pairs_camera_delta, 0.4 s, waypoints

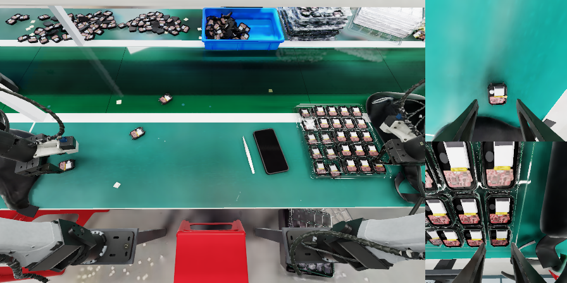R 531 60 533, 0 43 91, 100 1 -1, 40. L -480 63 543, 13 39 91, 29 87 -41, 62. Camera 562, 1 -42 -91

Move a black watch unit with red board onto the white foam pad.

R: position x=+4 y=+4 z=+3 rotation rx=+0.3 ry=+0.0 rz=-0.5 grip=+1 | L: position x=-6 y=+7 z=+7 rotation rx=+0.0 ry=-0.2 rz=-0.5 grip=+1
